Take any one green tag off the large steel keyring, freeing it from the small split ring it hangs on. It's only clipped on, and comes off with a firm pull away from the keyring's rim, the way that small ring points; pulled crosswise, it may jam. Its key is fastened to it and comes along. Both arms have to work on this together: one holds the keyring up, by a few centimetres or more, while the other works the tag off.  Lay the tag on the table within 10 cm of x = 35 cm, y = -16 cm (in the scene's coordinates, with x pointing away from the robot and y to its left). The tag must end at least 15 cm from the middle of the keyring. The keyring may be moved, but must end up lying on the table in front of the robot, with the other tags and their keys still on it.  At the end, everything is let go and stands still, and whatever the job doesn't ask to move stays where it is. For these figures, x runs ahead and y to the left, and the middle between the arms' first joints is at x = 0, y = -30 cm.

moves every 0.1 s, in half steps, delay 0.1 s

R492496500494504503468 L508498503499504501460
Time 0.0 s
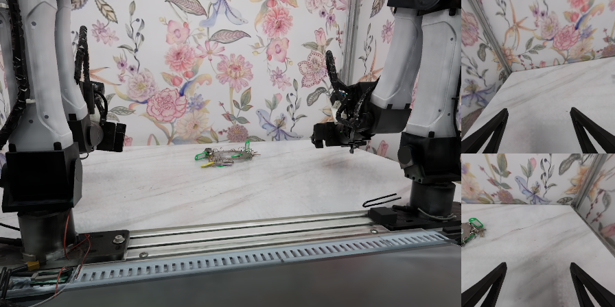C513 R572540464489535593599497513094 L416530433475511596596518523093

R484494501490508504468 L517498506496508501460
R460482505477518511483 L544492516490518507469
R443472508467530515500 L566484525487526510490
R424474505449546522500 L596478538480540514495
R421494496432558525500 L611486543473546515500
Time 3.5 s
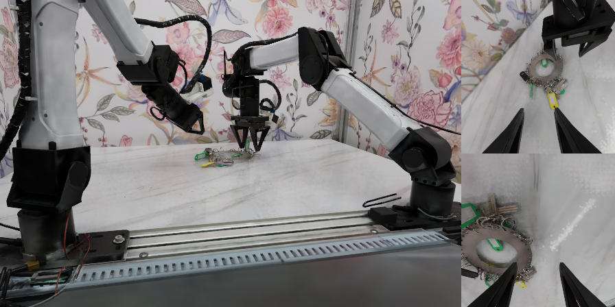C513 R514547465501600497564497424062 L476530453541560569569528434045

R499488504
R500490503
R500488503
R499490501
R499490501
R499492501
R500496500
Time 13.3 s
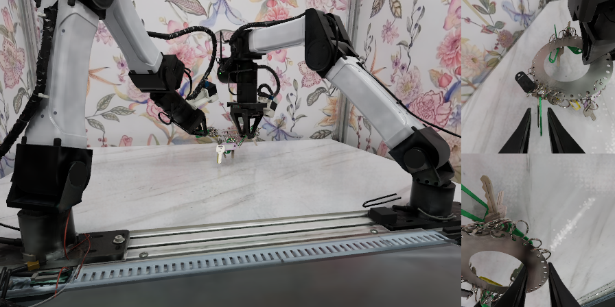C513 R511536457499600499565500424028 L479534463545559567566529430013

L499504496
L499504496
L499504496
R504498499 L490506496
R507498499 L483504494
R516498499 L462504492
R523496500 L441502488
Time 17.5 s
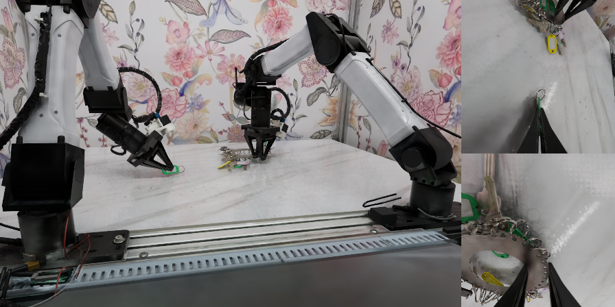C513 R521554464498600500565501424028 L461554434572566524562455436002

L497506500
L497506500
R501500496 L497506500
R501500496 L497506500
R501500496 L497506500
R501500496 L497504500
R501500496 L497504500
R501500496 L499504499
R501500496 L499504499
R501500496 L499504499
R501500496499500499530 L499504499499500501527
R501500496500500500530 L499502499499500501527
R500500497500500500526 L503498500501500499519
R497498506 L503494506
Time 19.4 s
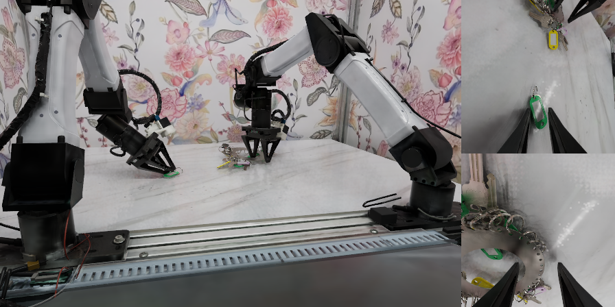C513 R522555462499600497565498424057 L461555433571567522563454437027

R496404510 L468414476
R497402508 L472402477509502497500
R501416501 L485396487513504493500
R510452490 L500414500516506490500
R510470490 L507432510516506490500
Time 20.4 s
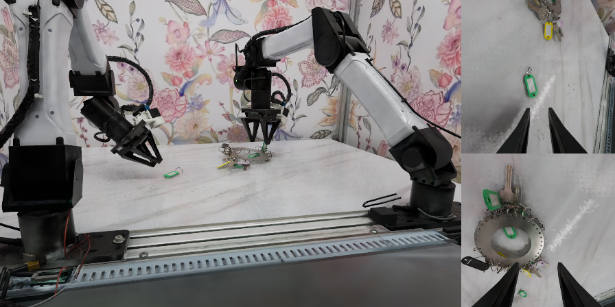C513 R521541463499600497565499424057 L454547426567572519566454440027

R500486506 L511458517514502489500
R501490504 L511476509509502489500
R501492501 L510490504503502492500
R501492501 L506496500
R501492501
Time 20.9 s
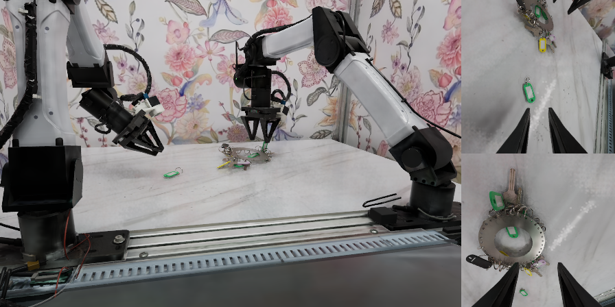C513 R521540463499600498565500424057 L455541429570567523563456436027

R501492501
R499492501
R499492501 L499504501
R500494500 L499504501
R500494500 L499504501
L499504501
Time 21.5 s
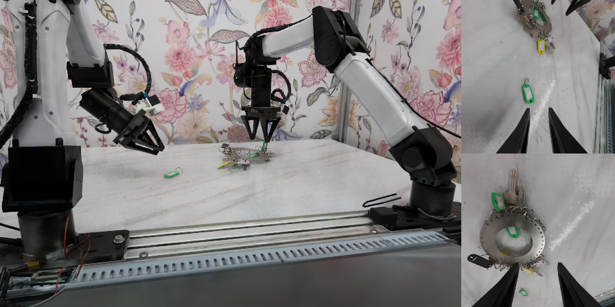C513 R521539463499600499565500424057 L456540429571566523563456436027

L499504501
R500506500 L499504499
R500506500 L499504499
R500506500 L499506499
R501506499 L499506499
R501506499 L499506499
R500506500 L499504499
R500506497
R501504499
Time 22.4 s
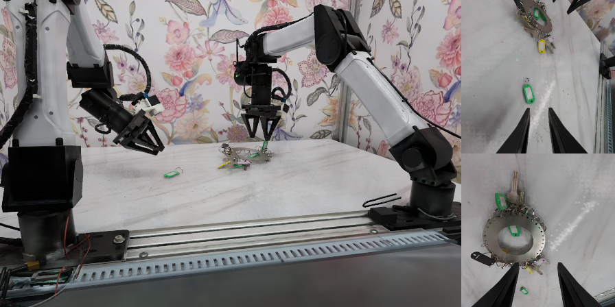C513 R521538463498600500565501424057 L455541429571566523563456436027

R501506499
R501506499
R501504499
R500504497
R500504497
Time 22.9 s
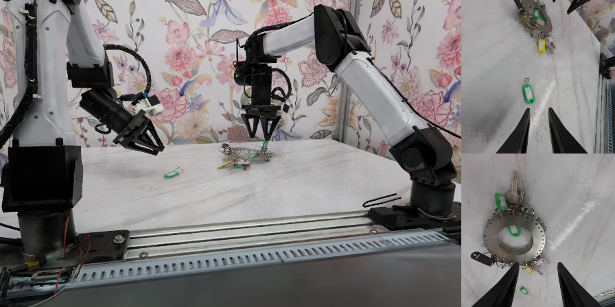C513 R521538463498600500565501424057 L455541429571566523563456436027

R501504499
R500504500
R499504499
R500504500
hold
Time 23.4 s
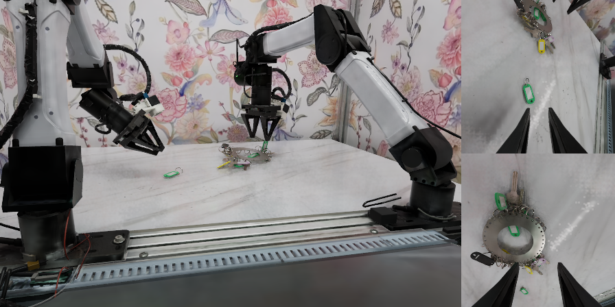C513 R521539463498600500565501424057 L455541429571566523563456436027

done
